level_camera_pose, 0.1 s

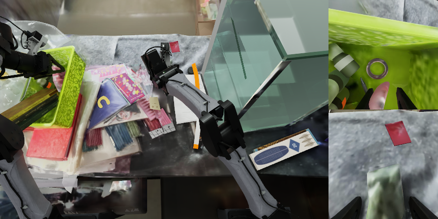R 6 757 512, 11 71 70, 99 -5 -10, 69. L -381 634 425, 45 84 31, 88 -47 -2, 35. Camera 773, 0 92 40, 100 0 0
R501689378511571570599495490069 L405659356545584531588453498035

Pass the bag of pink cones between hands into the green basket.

R502690377512572569599493490069 L405658356545584532588453499036
